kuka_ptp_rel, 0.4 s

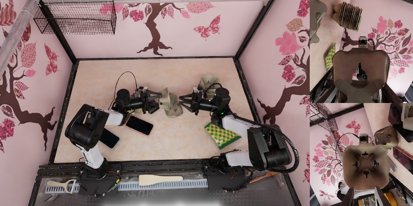R joints 10 79 28 38 -61 95, 291 -106 190, 31 94 -11, -31 -1 -95, 28. L joints -25 102 38 62 55 -105, 308 4 173, 16 -99 -4, 29 1 96, 59. Camera -126 47 917, 49 -2 -87, -4 -100 0

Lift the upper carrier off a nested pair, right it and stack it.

R: PTP_REL {A1 0.02, A2 2.87, A3 -1.15, A4 5.18, A5 -0.87, A6 1.59}
R: GRIP(27.3)
L: PTP_REL {A1 0.00, A2 -0.03, A3 0.27, A4 -0.64, A5 0.14, A6 0.12}
L: GRIP(55.2)
